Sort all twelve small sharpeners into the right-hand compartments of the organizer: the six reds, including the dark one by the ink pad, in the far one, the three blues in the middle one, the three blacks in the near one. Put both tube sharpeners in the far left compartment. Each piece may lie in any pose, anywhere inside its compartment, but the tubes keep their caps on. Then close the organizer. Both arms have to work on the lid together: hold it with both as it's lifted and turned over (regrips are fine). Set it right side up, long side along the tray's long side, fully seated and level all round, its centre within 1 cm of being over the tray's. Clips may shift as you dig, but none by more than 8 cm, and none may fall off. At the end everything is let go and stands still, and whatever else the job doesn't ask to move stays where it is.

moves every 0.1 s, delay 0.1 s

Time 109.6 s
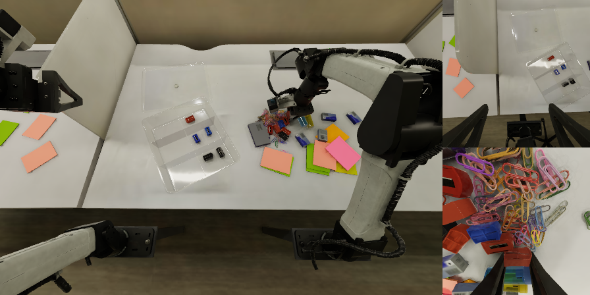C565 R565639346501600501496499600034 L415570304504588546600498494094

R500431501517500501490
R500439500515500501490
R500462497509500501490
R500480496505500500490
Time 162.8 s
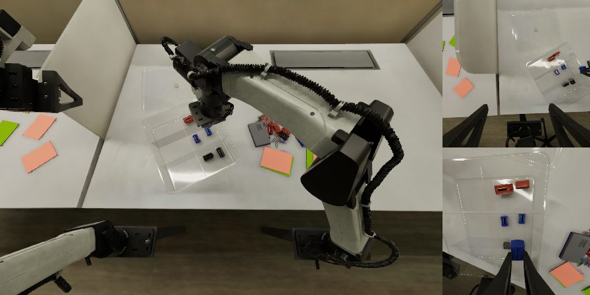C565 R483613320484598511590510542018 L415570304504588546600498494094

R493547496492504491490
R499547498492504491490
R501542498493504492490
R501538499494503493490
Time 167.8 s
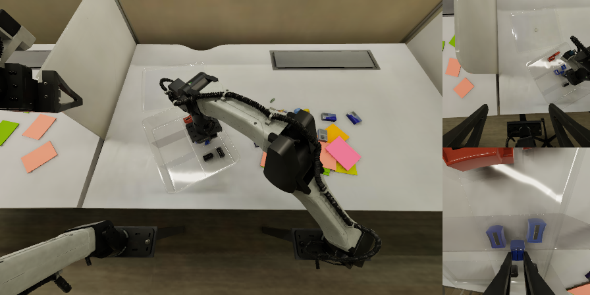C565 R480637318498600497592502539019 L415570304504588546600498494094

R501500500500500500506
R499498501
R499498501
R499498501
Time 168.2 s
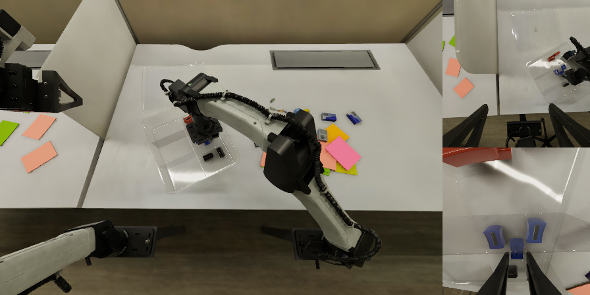C565 R481638317499600497592502539027 L415570304504588546600498494094

R499498501
R499487501502500503500
R499477501503501504500
R499459502506501507500
R497440503509501511500
R500425503511502513500
R502420504513503515500
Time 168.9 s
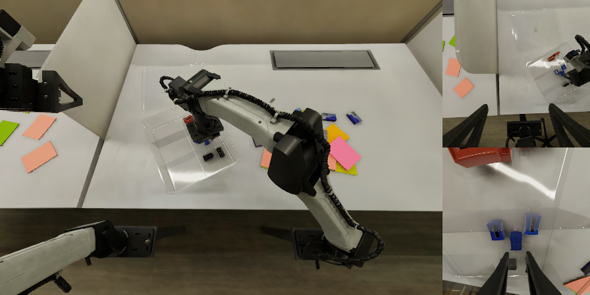C565 R481632317497600499592503539027 L415570304504588546600498494094

R514436505511509513518
R525455507508514511518
R533475512506519510511
R536485519506522510500
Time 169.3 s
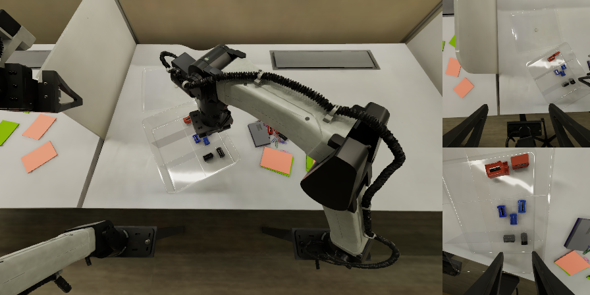C565 R487615314490599505594508534044 L415570304504588546600498494094

R527487520506519510500
R524485521507520510500
R525485520508520510500
R522485516508518510500
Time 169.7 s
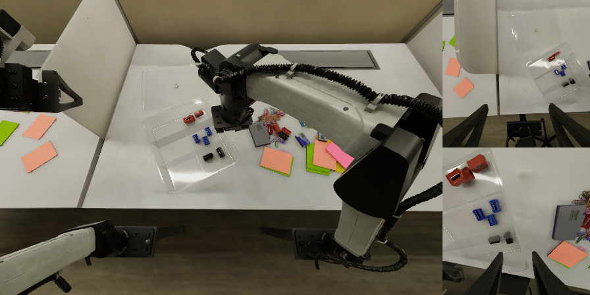C565 R500617317491599506599508514045 L415570304504588546600498494094

R526485517508519509500
R529485519508521509500
R524486518508518509500
R528488517508519508500
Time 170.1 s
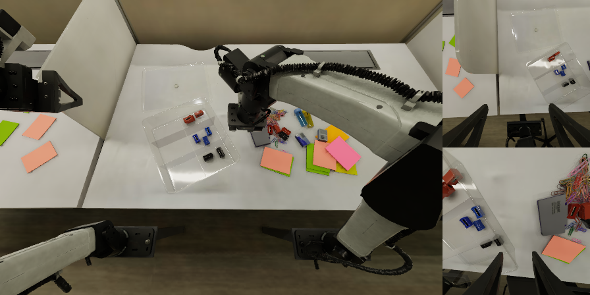C565 R511617319490599508599510496045 L415570304504588546600498494094

R530488518508520508500
R526488516508518507500
R529488518508519507500
R531490517508520507500
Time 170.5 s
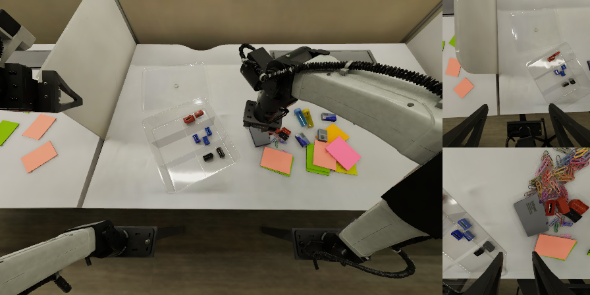C565 R522618321491599509597511478045 L415570304504588546600498494094

R527491515508517507500
R531491516508519506500
R533491518509520506500
R527491516508517506500
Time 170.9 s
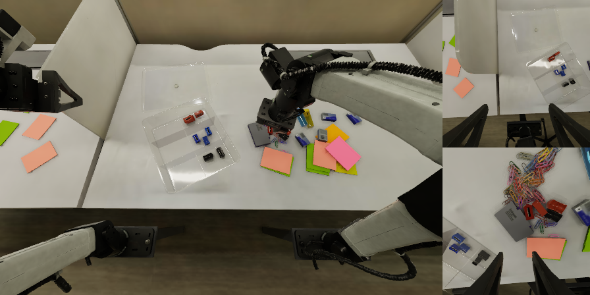C565 R533619323492599511591512461045 L415570304504588546600498494094

R531492517508518505500
R533493517508519505500
R528493515508516505500
R528498517506515504500
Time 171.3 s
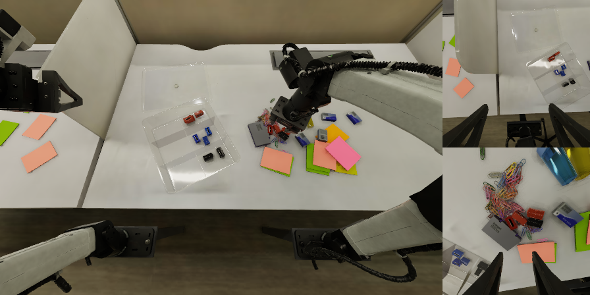C565 R545621325493599512582513444045 L415570304504588546600498494094

R524501520506513503500
R517501518506510502500
R513510515503507501500
R509516513500504501500
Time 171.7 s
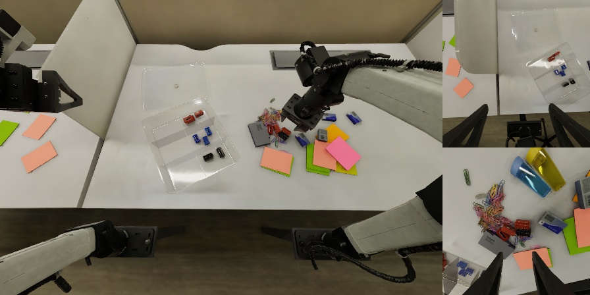C565 R553622328494599514575514435045 L415570304504588546600498494094

R509521512499503500500
R509520511499502500500
R506512512
R505509511502501501500
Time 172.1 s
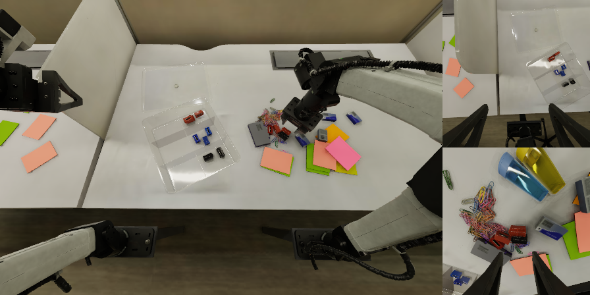C565 R555627328495600508573509432045 L415570304504588546600498494094

R504509511502500501500
R505511511501500500500
R504511511
R504510512501500501500
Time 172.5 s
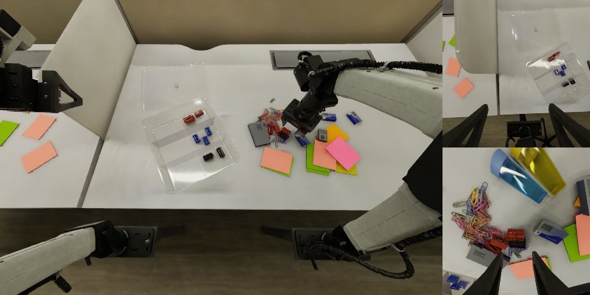C565 R556630328496600506572507431045 L415570304504588546600498494094

R504507513
R503504513503499501500
R501501513504499501500
R500498513505499501500
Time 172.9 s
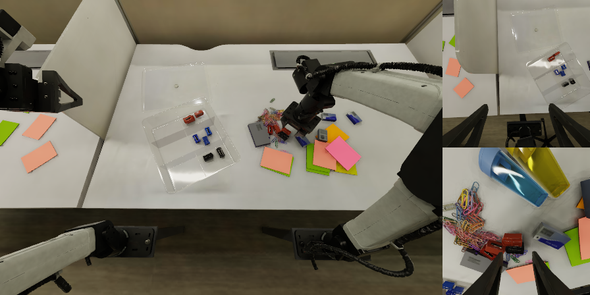C565 R557633328496600503572505431045 L415570304504588546600498494094

R500498514505499501500
R500498514505499501500
R500498513505499501500
R500498514505499501500
R500498514505499501500
R500498514505499501500
R500498514505499501500
R500498514505499501500
R500498512505500501500
R501498510504500501500
R501499506
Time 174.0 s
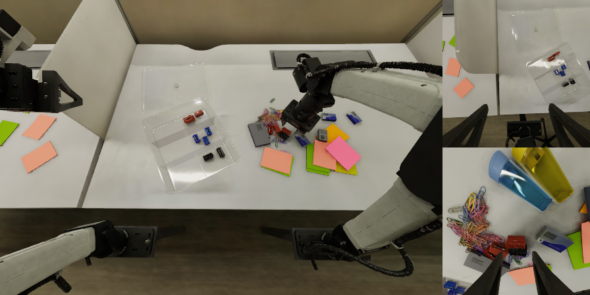C565 R557633330496600506573507432045 L415570304504588546600498494094

R500499504
R500499503
R500499502
R500499502
R500499502
R500499502
R500499502
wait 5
R497507500498502500500
R494514499496503500500
R494520498494503500500
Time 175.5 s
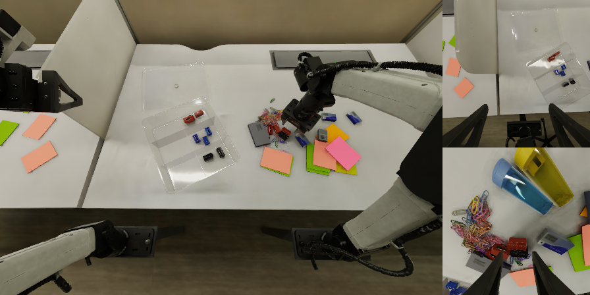C565 R557633332496600507573508432045 L415570304504588546600498494094

R495522496493502499500
R496517497495502500500
R496512497496502500500
R496506498
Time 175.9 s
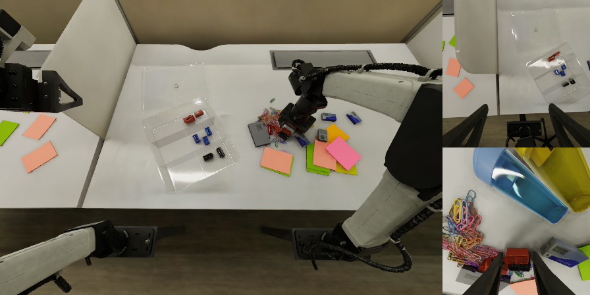C565 R557639332497600501572503431045 L415570304504588546600498494094

R496504498
R496503497498502500478
R496503496498502500478
R496503496498502500488
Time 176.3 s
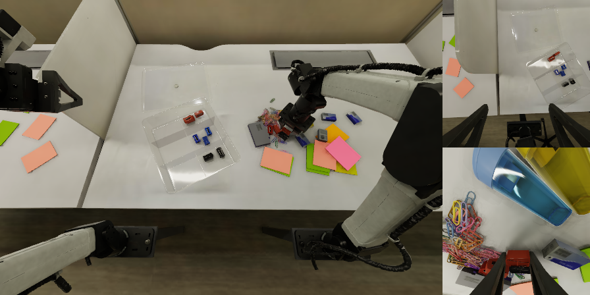C565 R557640332497600501572503431035 L415570304504588546600498494094

R496503496498501500490
R496503495498501500490
R496503496498501500490
R496483496504501501490
R496462497510501502490
R496443497516501504490
